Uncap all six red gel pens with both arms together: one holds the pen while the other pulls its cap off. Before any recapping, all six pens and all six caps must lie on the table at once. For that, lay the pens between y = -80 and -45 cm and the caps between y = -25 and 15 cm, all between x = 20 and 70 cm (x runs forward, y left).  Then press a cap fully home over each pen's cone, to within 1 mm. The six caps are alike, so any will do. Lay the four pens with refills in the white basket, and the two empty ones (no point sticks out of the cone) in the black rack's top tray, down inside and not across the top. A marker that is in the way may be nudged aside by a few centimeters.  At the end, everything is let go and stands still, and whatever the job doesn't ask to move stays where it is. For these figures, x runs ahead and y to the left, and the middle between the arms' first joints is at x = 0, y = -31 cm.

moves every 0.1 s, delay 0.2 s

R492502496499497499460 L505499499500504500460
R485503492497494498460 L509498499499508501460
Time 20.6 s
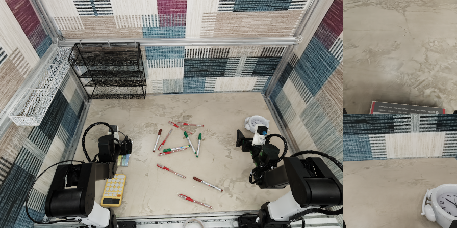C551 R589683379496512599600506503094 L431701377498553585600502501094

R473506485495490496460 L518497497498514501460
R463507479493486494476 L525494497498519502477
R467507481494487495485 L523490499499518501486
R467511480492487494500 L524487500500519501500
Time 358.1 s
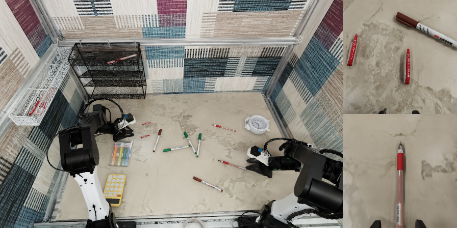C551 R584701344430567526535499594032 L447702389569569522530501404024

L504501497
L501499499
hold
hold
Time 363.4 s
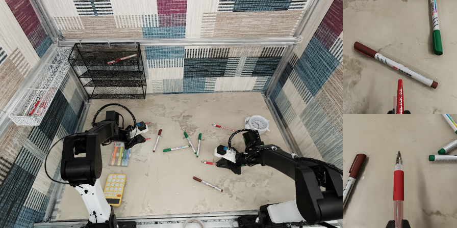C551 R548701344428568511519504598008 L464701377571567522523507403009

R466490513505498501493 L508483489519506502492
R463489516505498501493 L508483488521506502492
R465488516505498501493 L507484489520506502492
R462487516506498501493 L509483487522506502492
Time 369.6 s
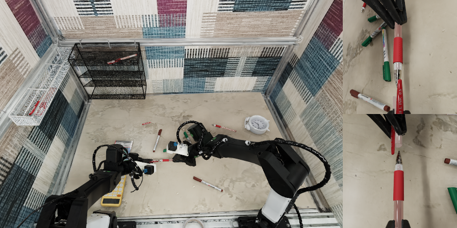C551 R500696347426567498497500600008 L475696348573553544500564423009

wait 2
R499500499
R498499499
R495499500
R493500500
R491501501500498501493
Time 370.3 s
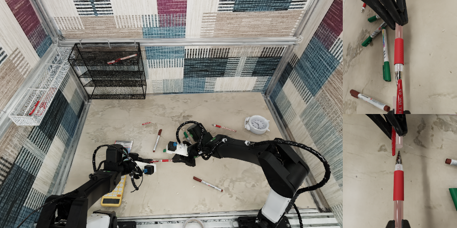C551 R500696346426567498498501600008 L475696348573553544500564423009

R490501502
R490501501
R490501501
R493501500
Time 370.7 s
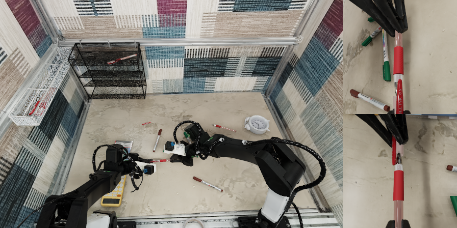C551 R496696347426567496496501600008 L475696348572553544501564423009

R493501500
R492501500
R492501501
R492501501
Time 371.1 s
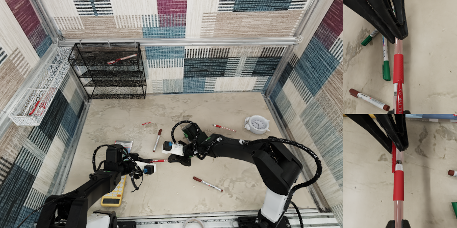C551 R494696346426567496496502600008 L475696348572553544501563423009

R492501501
R493501501
R496501501
R496500501
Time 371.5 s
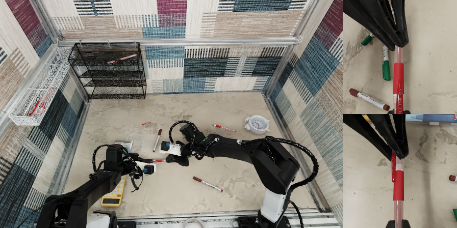C551 R492696346426567496496502600008 L475696348572553545501563423009

R496500501
R496500501
R496500500
R497500500
R497500500
R497500500
R495500500 L504499500
R492500501 L506499500
R490500500 L509499500
R488500500 L512498500
R487499499 L515498500
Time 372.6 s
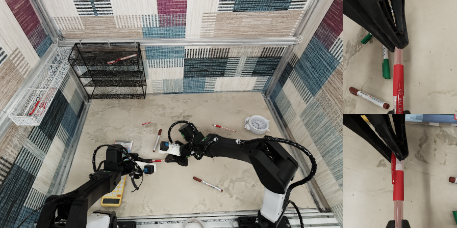C551 R492697347426567496496502600008 L474697348571554545501563422009

R484498499 L516497500
R484496499502499502494 L516495499501503497492
R484493500502499503494 L515492499502504496492
R488492499503499504494 L512490499503505495492
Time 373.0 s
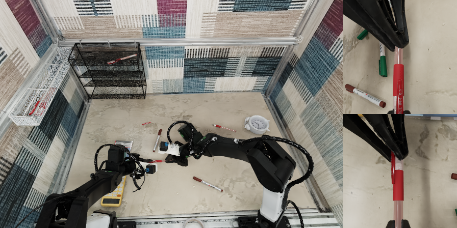C551 R492699347428569495496503600008 L475699348568557546502561421009

R491491499503499505494 L509490498504505495492
R494491499503499505494 L506490498504506495492
R494492499503499505494 L506490498504506495492
R497492499503499504494 L504490498503506495492
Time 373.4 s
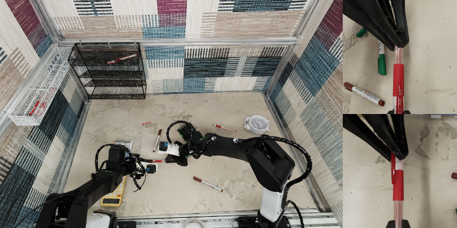C551 R492699347428570495496504600008 L475699348568558546502561421009

R501492499503499504494 L502491497503505495492
R504493498502499504494 L500491497502505495492
R505493498502499504494 L501492497502505495492
R506494498501499503493 L503492496501504495492
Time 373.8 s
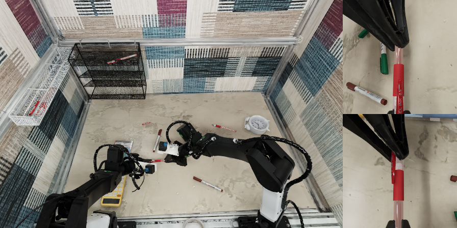C551 R491698347428569496497502600008 L474698349568556546501563422009

R506493498501499503493 L504492496501504495492
R507493498501499502493 L505492496500504495492
R507493498501499502493 L505493496500504495492
R507494498501499502493 L505493496500504495492
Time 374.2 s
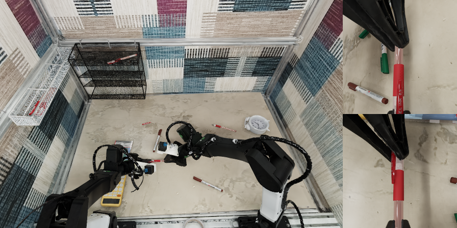C551 R490698347427568496497502600008 L473698349569556546500563423009

R506494498501498502493 L504493497500503496492
R503495499501498502493 L503494498500502497492
R502497500 L502496500
hold
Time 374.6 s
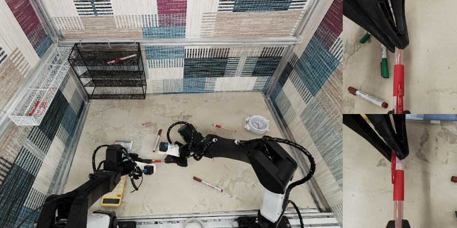C551 R491697346427568496496501600008 L474696348572554544500563423009

hold
hold
hold
hold
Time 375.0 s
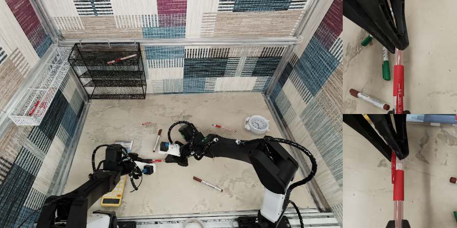C551 R492697346426567496495501600008 L475696348573553544500563423009

hold
hold
R500501499500500500525
R500501499500500500525
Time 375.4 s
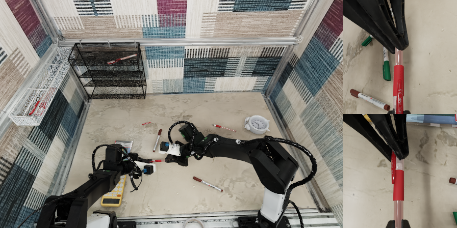C551 R492696346426567496495501600008 L475696348573553544500564423009

R500501500500501499520 L498502501
R499499502 L494507503500496504492
R499498502 L493509503499496505492
R499498502 L493509503499496505492
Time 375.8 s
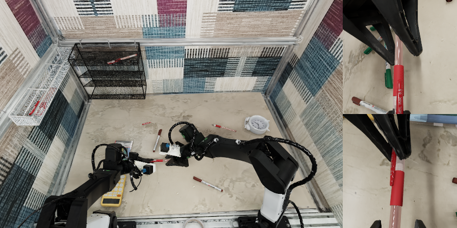C551 R492697346426567495493501600032 L476694347577549541500564423009

R499498502 L493509503499496505492
R499498502 L494508502499497504492
R500498503 L496506500499498503492
R505494503 L490505499
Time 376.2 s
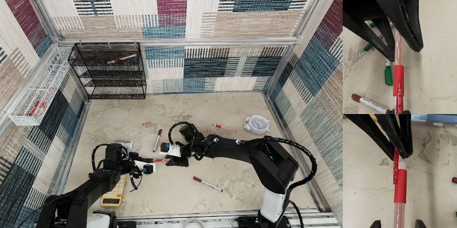C551 R492697346426567495494501600032 L475695348574551543500564423009

R509489502 L484503497
R520483504 L474495497500497500492
R531480507500501501500 L470485495501497499492
R537489510499501500500 L486468497502494498492
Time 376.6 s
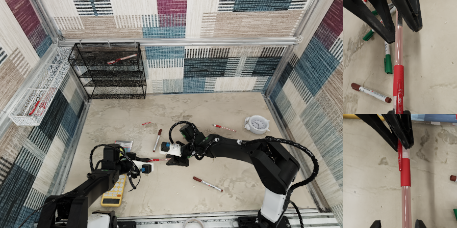C551 R494695347426567497496500600032 L469697349570555546503562422009

R538499509498501499500 L503456498503491497492
R534510505497499498500 L516455497501489497492
R534514504496499498500 L514457500498484497492
R533512505497499499500 L509459505496479497492
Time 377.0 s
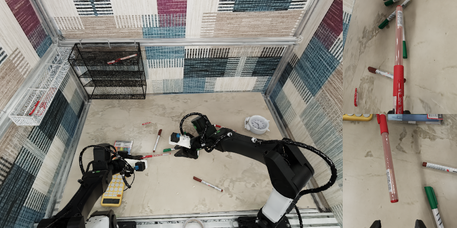C551 R505690355425566503503498600032 L466685348566551555509568427009

R532510506498499500500 L505462507496478497492
R532508506498499501500 L499460506496476498492
R532507506498499501500 L492458506497475498492
R530507505498499501500 L489458506498475499492
